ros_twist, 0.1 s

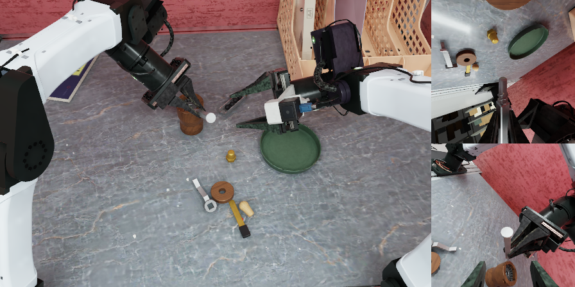R 297 -58 204, -7 98 -21, 65 20 73, 47. L 332 14 163, -27 -68 -68, 63 -67 41, 12. Camera -117 4 714, 56 -3 -83, -5 -100 0

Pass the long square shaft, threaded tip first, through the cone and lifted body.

right_twist: {linear: {x: 0.006, y: 0.019, z: -0.012}, angular: {x: -0.04, y: -0.03, z: -0.01}}
right_gripper: {position: 0.046}
left_twist: {linear: {x: 0.000, y: 0.000, z: 0.000}, angular: {x: 0.02, y: 0.02, z: 0.00}}
left_gripper: {position: 0.000}
